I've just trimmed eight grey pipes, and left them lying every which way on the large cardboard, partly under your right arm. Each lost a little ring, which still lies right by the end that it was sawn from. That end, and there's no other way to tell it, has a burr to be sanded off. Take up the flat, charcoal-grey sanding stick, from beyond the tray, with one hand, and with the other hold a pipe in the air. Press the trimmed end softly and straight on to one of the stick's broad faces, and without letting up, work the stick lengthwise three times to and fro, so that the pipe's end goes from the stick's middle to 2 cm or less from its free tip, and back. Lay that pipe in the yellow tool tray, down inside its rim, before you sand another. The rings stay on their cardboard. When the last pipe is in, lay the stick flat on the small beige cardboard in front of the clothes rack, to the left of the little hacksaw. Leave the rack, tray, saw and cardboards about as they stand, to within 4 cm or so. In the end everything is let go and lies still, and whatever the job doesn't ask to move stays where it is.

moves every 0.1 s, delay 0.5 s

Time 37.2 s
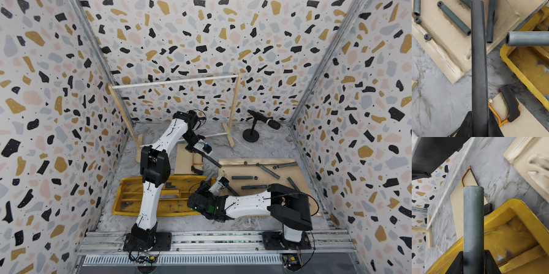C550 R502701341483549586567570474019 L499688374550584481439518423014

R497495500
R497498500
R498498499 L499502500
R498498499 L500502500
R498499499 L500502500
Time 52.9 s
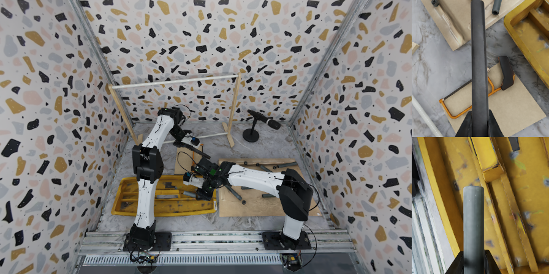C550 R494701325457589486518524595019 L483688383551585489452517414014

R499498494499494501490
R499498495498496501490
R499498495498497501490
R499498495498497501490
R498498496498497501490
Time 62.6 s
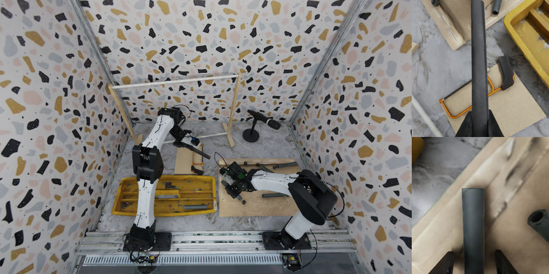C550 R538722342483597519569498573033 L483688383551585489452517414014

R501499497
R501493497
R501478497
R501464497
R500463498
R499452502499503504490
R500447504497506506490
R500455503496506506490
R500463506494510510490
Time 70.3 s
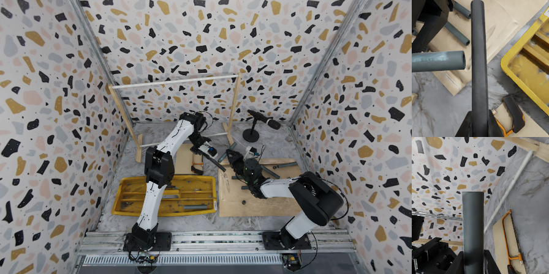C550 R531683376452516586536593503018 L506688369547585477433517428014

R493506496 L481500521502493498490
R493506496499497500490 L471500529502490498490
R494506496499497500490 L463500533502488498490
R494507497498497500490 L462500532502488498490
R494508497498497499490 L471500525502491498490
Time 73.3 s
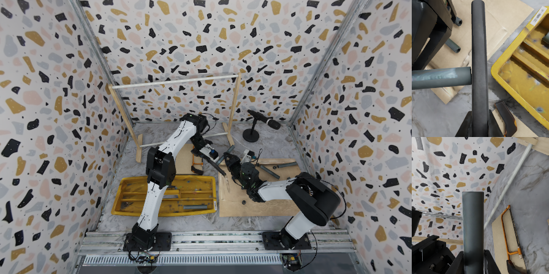C550 R528685373453515587536593503018 L504688367544586473432512428014

L493499518503495497490
L496500516504496497490
L505500511504498497490
L514500506504501497490
L526500498504505497490
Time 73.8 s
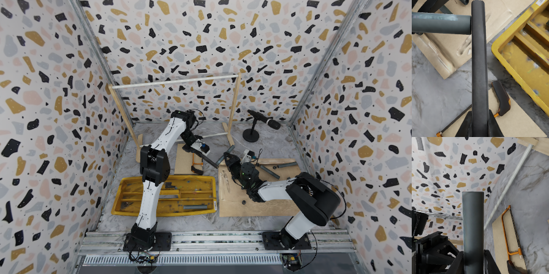C550 R528684373454515587536593503018 L494688373547586478440512421014

L536500491504508497490
L535500491503507496490
L536499488502508496490
L535499486502508496490
L528499491502506496490
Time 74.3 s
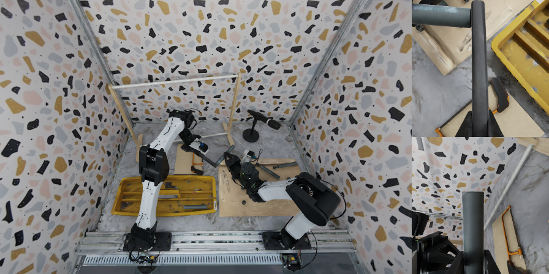C550 R528684373454515587536593503018 L493688374547586478440512421014

L526499493502505495490
L523499494502504495490
L517499499502502495490
L515499502502501495490
R498499499 L507499509502499495490
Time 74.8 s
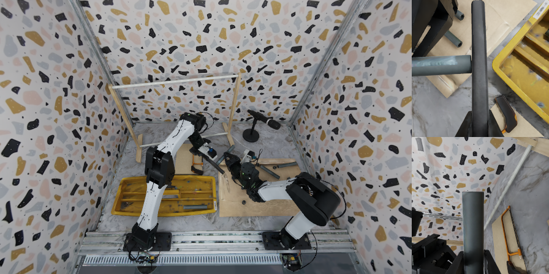C550 R529684373454515587536593503018 L504688367543586474431513429014

L499499516502496495490
L488499525503492495490
L478499532503489495490
L479499531503490496490
L475500532503489496490
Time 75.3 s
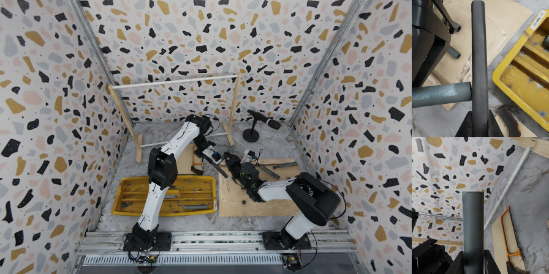C550 R529684373454515588536593503018 L508688363542586471428512432014

L474500531503489496490
L481500526503492496490
L483500524504492497490
L487500521504493497490
L494500517504495497490
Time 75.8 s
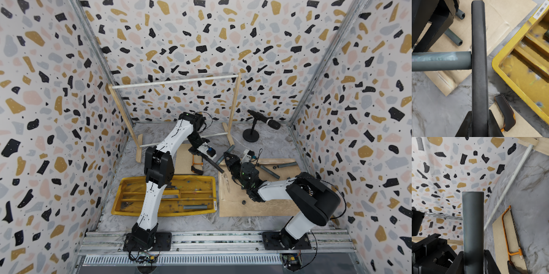C550 R528684373453515587536593503018 L501688369545586475434512426014

L496500516504496497490
L505500511504499497490
L513500506504501497490
L525500498504505497490
L535500491504508497490
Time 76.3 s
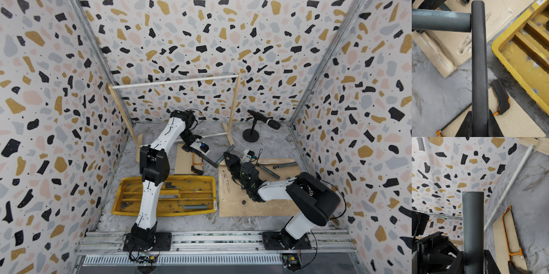C550 R528684373454515587536593503018 L494688374547586478440513421014

L534500491503507496490
R501501500 L535500488503508496490
R502501500 L532499488502507496490
R501501500 L528499490502506496490
L527499491502505496490
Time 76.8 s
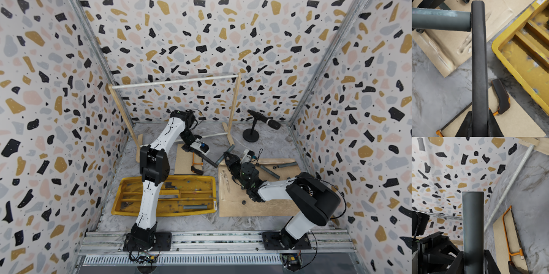C550 R528684373454515587536593503018 L495688373546586478439513422014

L525499492502505495490
L519499498502503495490
L515499502502501495490
R504500504 L512499505502500495490
R508499508 L511499506502500494490
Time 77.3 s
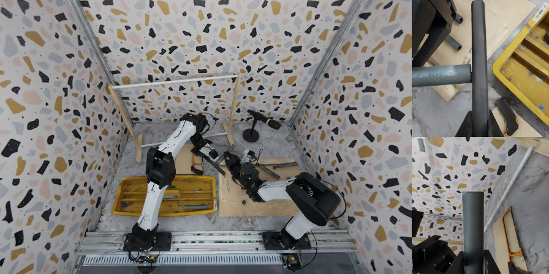C550 R528684373454515588536593503018 L506688366542586473430512430014

R510498510 L511499506502500494490
R511497511 L510499505502500495490
R508497508 L508499504501500496490
R508495508 L505500502
R508494509 L502500501
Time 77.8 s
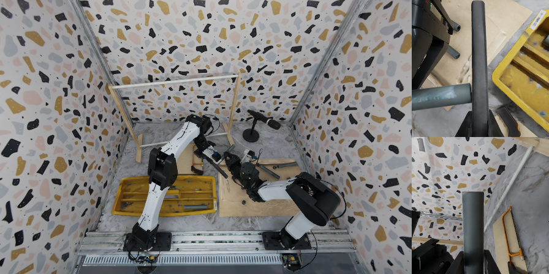C550 R528684373453515587536593503018 L509688363541586471428512432014

R509492511
R510491512502503500490
R509490511502503500490
R507489510503503500490 L499502501
R506488510503504501490 L498503500
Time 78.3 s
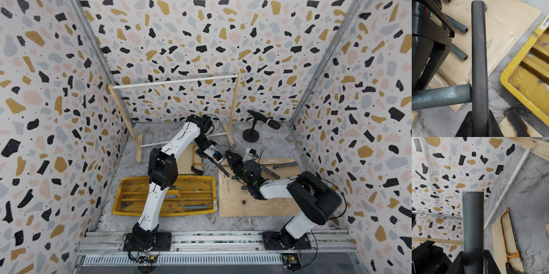C550 R531685375452516586536593503018 L511688365545585473428517432014

R506487509503504501490 L498504499
R506487509503504501490 L498505499
R506487509503504501490 L498505499
R506487509504504501490 L498504499
R506488507503504501490 L498504499
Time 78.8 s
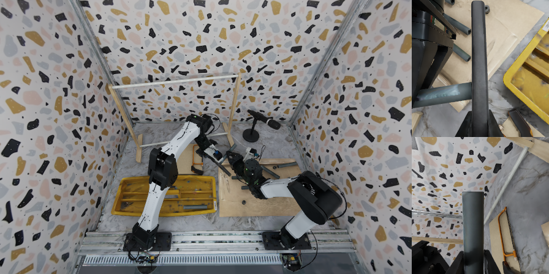C550 R532686376451518585537593502018 L512687365547584474429519432014

R505493505502503501490 L498504499
R505496503501503501490 L498504499
R504499503 L498504499
R503500502 L498503499
R502500501 L498502499
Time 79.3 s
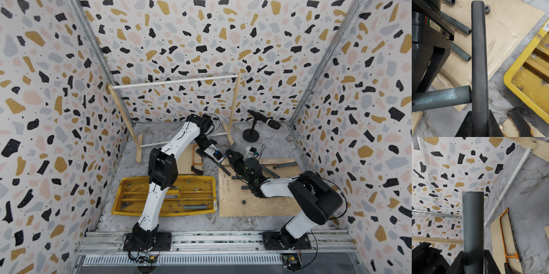C550 R532685376450517585537593502018 L512687365547584474429519432014

L498502499
L498501499
L498501499
L498501499
L499501499
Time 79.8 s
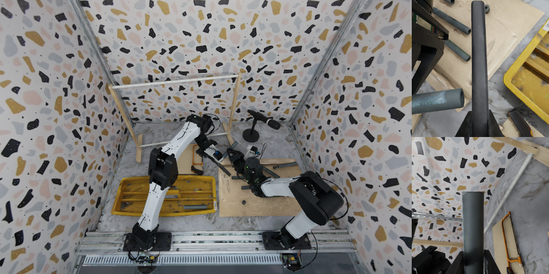C550 R533683378452516586536593503018 L512687365547584474429518432014

hold
hold
hold
hold
hold
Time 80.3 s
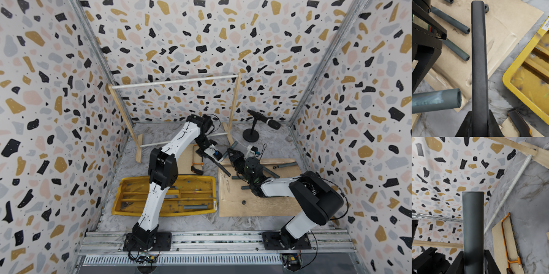C550 R533683378453516587536593503018 L512687365546585474429518432014

hold
R499501500499498499490 L495500504500499500490
R499501500498497499490 L491501508500497500490
R499501500497493497490 L480500516500493500490
R498501499495489496490 L470500524501490500490
R497500498495488496490 L469500525501490500490
R495501496494486495490 L466499525501490500490
R493504494493483493490 L466498524501490499490
R493506494492482491490 L464498525501489499490
R493505493494485493490 L472498519501492499490
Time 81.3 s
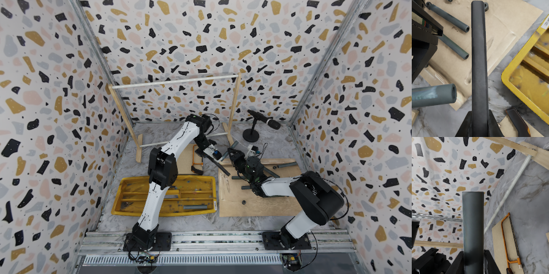C550 R534683379451517586536593502018 L510688367546585474430517430014

R492506492494484492490 L471498518501492499490
R492507491493482492490 L469498518501491499490
R494505493492481491490 L463498520501490499490
R495503492494484493490 L469498517501492499490
R494505490494482491490 L467498516501491499490
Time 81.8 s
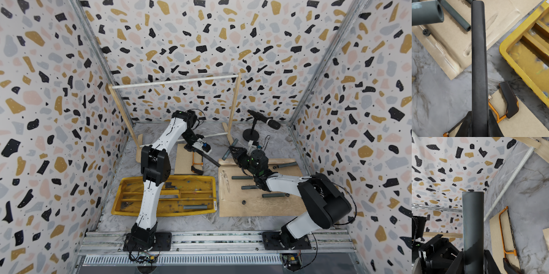C550 R535681380442523578539592501018 L495688376549585481442516421014

R494507488493479490490 L467497515501491499490
R496506490494481490490 L471496513502493499490
R496506490493478489490 L474496512502494499490
R495513487491475487490 L479496510502495499490
R496516487490472485490 L488496506502497499490
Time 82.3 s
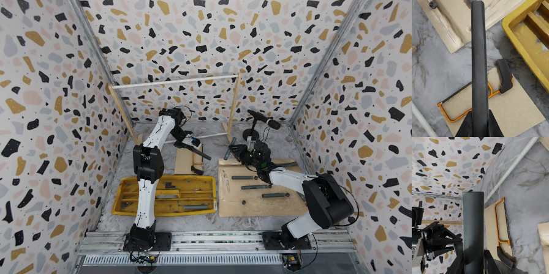C550 R535681381434531568544590501018 L484688382551585487451516414014

R497520485490471483490 L493496504
R498523481489471482490 L497496503
R498524478489470482490 L498496503
R500523477490470483490 L498496503
R501522476491470483490 L497496503
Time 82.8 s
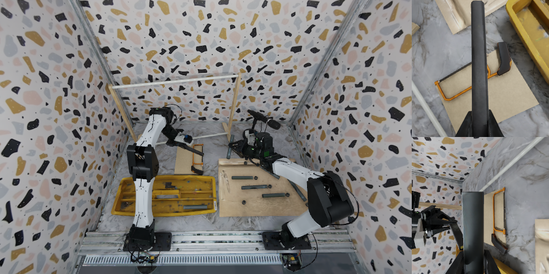C550 R535677382425542551553584509018 L473689386553585492461516409014

R503521475491470484490 L498496503
R503519475492470484490 L498496503
R503517474493471484490 L499496502
R504516474494471484490 L500496502
R505516473495471484490 L501497501
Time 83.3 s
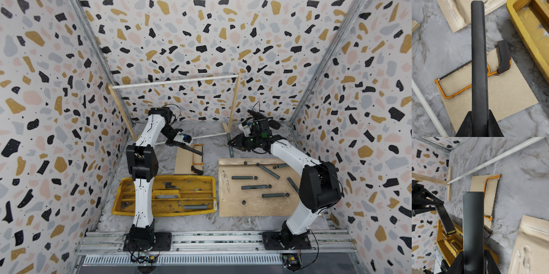C550 R535678384424559528565572525018 L472689386553585492461516409014

R506517475495472483490 L501497501
R504518473496472483490 L501497501
R502517472496471483490 L501497501
R497518468497471484490 L501497501
R494519467498472485490 L501497501
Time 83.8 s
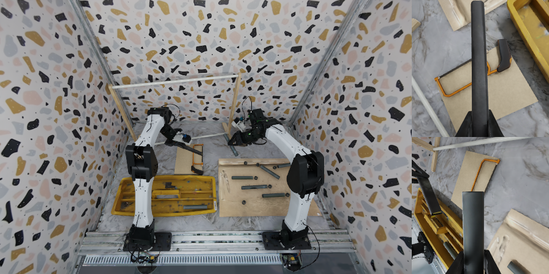C550 R536678385432573508567558547018 L471688386553585493462516409014

R485523460499472485490 L501497501
R476525458501473486490 L501498500
R470526458501475488490 L501498500
R469527458501479490490
R471524461501482491490
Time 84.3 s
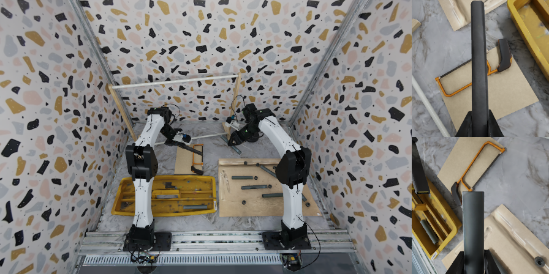C550 R535679385446584496558540571018 L471688387553585493462516409014

R482515472501487493490
R481508474503488495490
R478509471504487496490
R474513466504486495490
R480509469502488496490
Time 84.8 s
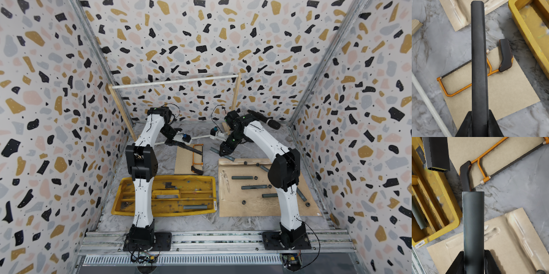C550 R523687373461591489539527588018 L472688387553584494462517409014

R477507469503487496490
R478508470504487496490
R476512468505486495490
R483511471503488496490
R480512469503487496490
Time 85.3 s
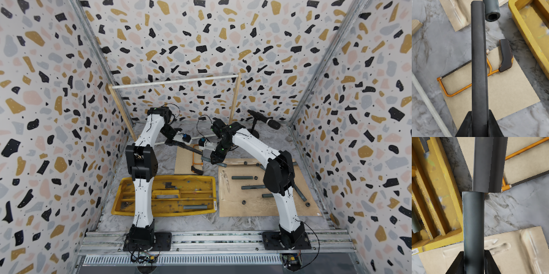C550 R512692366468594491526518595018 L472688387553584494462517409014

R479514470504487496490
R475516469505485495490
R485516474502489495490
R485525474501489495490
R486536476501489495490
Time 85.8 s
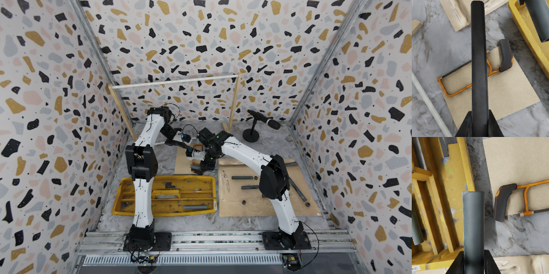C550 R499695358471595495511508599018 L472688387553584494462517409014

R490539480500491494490
R498550484499493493490
R501557486497495493490
R506553488496497493490
R506550490496498494490
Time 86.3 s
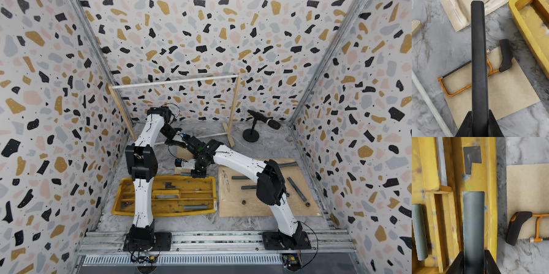C550 R488696350469595501497498600018 L472688387553584494462518409014

R506546491496498495490
R506540490496498496490
R506537489496498495490
R508530488496498495514
R508524488495498494510
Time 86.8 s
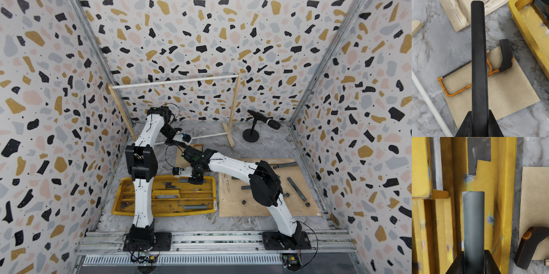C550 R485709348471596502492495600018 L472688387553584494462518409014

R509521487495498494509
R510520486495498493500
R511520486494498493500
R511521486494498493500
R511514486494498493500
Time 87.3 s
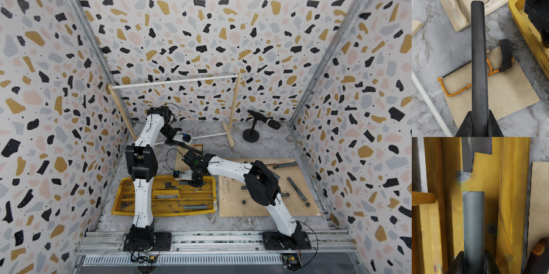C550 R484716349470595504492494599024 L472688387553584494462518409014

R510504487495498494500
R507483490497498497500
R503465494
R500463497
R506454499
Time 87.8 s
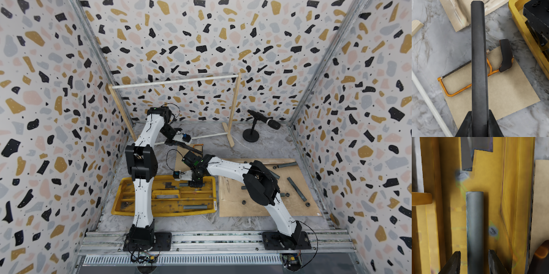C550 R485718349471596503492495600028 L472688387553584494462518409014

R516451498
R520450497
R529455498
R541467499
R550478499
